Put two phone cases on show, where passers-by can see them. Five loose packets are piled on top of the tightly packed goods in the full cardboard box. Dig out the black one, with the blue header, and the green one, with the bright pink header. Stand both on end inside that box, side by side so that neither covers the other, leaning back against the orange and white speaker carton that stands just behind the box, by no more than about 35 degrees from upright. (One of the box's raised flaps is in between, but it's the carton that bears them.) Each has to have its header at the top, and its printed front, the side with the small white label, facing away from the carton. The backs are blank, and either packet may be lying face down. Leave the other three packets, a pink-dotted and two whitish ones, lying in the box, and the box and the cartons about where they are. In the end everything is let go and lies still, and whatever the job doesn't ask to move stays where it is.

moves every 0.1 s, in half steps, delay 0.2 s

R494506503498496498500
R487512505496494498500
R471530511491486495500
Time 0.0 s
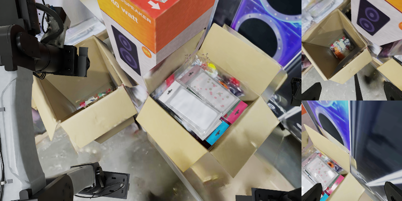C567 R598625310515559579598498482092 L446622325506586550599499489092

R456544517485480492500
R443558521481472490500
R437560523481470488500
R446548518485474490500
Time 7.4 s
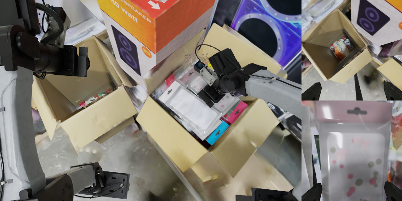C567 R554693336493594534574482564092 L446622325506586550599499489092

R503502508493500507500
R501498508493500511500
R499498506493498511500
R497498506493498511500
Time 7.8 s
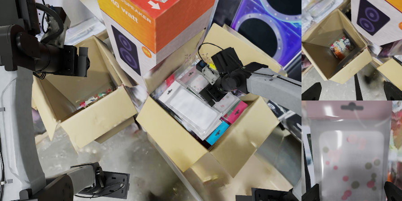C567 R555695337490595530575487565092 L446622325506586550599499489092

R498498504493500509500
R498496504493500507500
R498494504495500505500
R498494504
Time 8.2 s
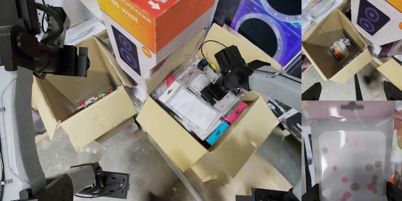C567 R555695337485595526576494565092 L446622325506586550599499489092

R498494504
R498494504
R498494504
R500494504
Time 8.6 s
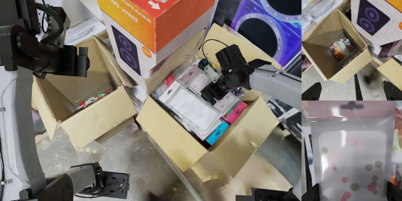C567 R555695337484595525576495565092 L446622325506586550599499489092

R500496504
hold
hold
hold
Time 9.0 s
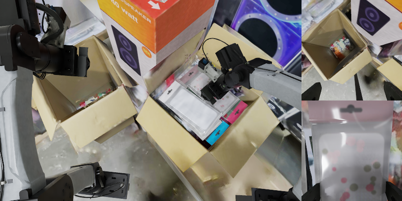C567 R555695338484595526576495565092 L446622325506586550599499489092

hold
R500498500500500500476
R500498500500500500476
R500500500500500500487
R500500500500500500488
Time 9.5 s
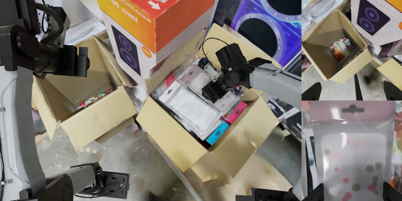C567 R555695337484595525576496565081 L446622325506586550599499489092

R500500500500500500488
R500498500
hold
R500492500
R500486500
R500470500
R498454502
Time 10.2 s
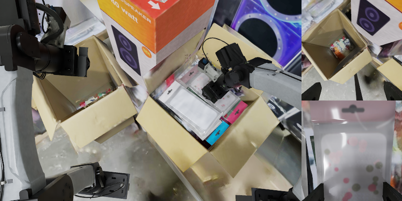C567 R555694337484596524576496565081 L446622325506586550599499489092

R488438499
R481424494508502503490
R460424477510506503490
R444422463511510505490
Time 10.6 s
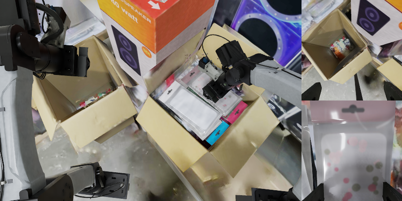C567 R556692335486597520576497565081 L446622325506586550599499489092

R428432449511512505490
R431450439510516503490
R448468443506518501490
R460486443504518498490
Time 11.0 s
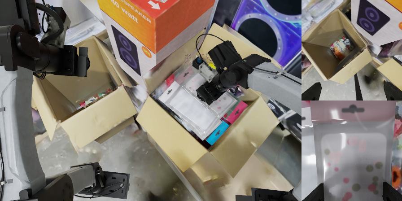C567 R545684329484596523577498564081 L446622325506586550599499489092

R468494450506518499490
R469494454506518499490
R479486469508514501490
R486488478510512501490
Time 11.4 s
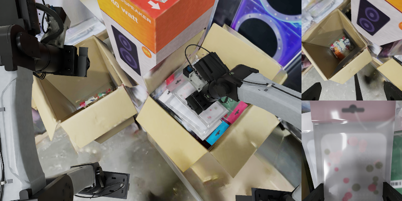C567 R537686320486597522580497560081 L446622325506586550599499489092

R492494483510510501490
R490496479508510501490
R490496479508508501490
R494490485508506501490
